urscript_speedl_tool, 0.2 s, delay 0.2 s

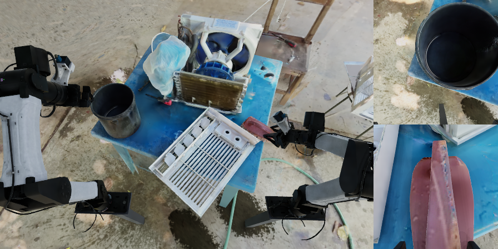R 358 811 430, -58 65 50, 68 4 73, 53. L -375 545 421, 0 86 50, 100 2 -3, 95. Camera 872, -1 86 50, 100 1 0

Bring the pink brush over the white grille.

speedl(in_tool([0.003, 0.001, 0.000, 0.00, 0.00, 0.00]), a=5) # right
rq_move(113) # right
speedl(in_tool([0.000, 0.000, 0.000, 0.00, 0.00, 0.00]), a=5) # left
rq_move(0) # left
